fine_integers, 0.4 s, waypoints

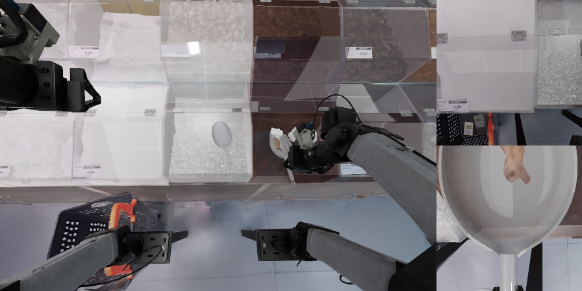R 227 -243 153, 14 23 -96, -13 -96 -25, 12. L 277 271 415, 48 0 -88, -2 -100 -2, 92. Camera 51 -3 671, 43 -2 -90, -2 -100 2
22662,-24299,15338,-28846,2189,-1848,1217,27682,27129,41457,-30330,381,-7751,9220

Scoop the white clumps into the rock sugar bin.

22846,-26856,10043,-27111,2098,-1858,0,27690,27128,41485,-30327,370,-7770,9220
